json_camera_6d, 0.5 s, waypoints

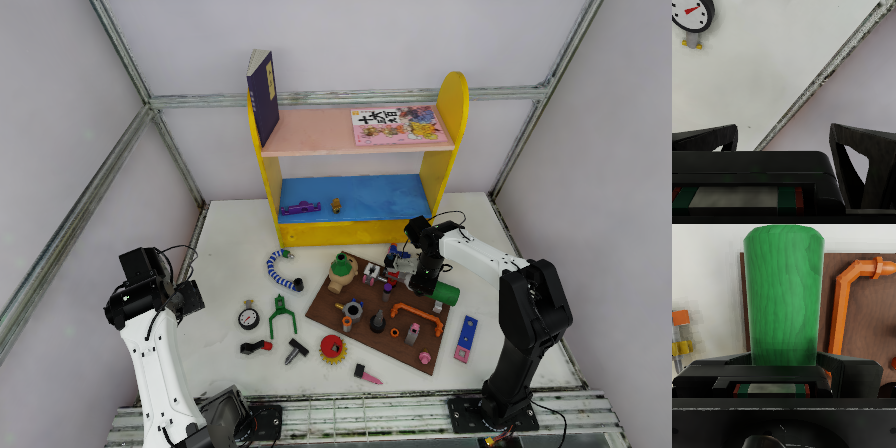R 250 179 901, 4 62 79, -42 72 -55, 54. L -361 189 706, -26 28 93, -86 37 -35, 68. Camera 877, -2 -65 -76
{"right": {"position": [0.250, 0.179, 0.901], "rotation": [0.905, 0.313, -0.289, -0.424, 0.722, -0.547], "gripper": 0.054}, "left": {"position": [-0.361, 0.189, 0.706], "rotation": [0.439, 0.887, -0.144, -0.861, 0.369, -0.351], "gripper": 0.068}}

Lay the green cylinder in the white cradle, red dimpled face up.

{"right": {"position": [0.252, 0.183, 0.905], "rotation": [0.902, 0.316, -0.295, -0.432, 0.690, -0.580], "gripper": 0.041}, "left": {"position": [-0.351, 0.200, 0.706], "rotation": [0.459, 0.864, -0.207, -0.863, 0.378, -0.335], "gripper": 0.068}}
